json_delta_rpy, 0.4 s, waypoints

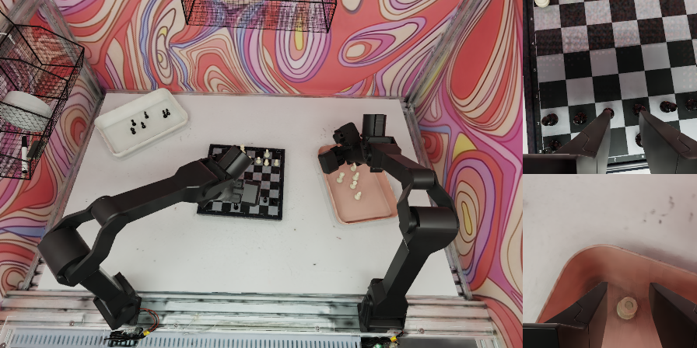R 470 -248 55, 57 34 -75, 51 -86 0, 26. L 305 70 89, 44 -9 -89, -17 -99 1, 19. Camera -92 -19 848, 51 0 -86, 3 -100 2

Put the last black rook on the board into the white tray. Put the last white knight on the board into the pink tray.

{"right": {"position": {"x": 0.0, "y": 76.8, "z": 30.7}, "rotation": {"roll": -1.3, "pitch": 7.7, "yaw": 0.6}, "grip": 0.31}, "left": {"position": {"x": -15.9, "y": 63.0, "z": -13.2}, "rotation": {"roll": 0.1, "pitch": -4.0, "yaw": -19.6}, "grip": 0.23}}
